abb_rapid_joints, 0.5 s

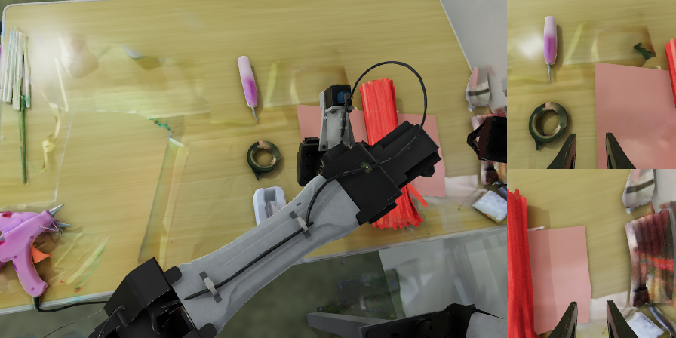R joints -31 83 55 -37 -6 -14, 300 -466 108, 43 -12 -89, -27 -96 0, 29. L joints -65 153 147 -62 -38 -52, 337 -178 92, 68 -3 -73, -8 -100 -4, 29. Camera 121 15 632, 33 -14 -93, -18 -98 9
T_ROB_R: MoveAbsJ [-30.6,82.9,55.2,-36.5,-6.4,-13.6], vmax, fine, tool0;
T_ROB_R: g_MoveTo 29.0;
T_ROB_L: MoveAbsJ [-65.4,152.7,147.4,-61.6,-37.7,-51.9], vmax, fine, tool0;
T_ROB_L: g_MoveTo 29.5;

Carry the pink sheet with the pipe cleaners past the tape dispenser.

T_ROB_R: MoveAbsJ [-31.0,82.3,55.9,-36.8,-7.6,-14.6], vmax, fine, tool0;
T_ROB_R: g_MoveTo 30.3;
T_ROB_L: MoveAbsJ [-65.3,150.0,146.1,-61.0,-38.8,-52.0], vmax, fine, tool0;
T_ROB_L: g_MoveTo 30.0;
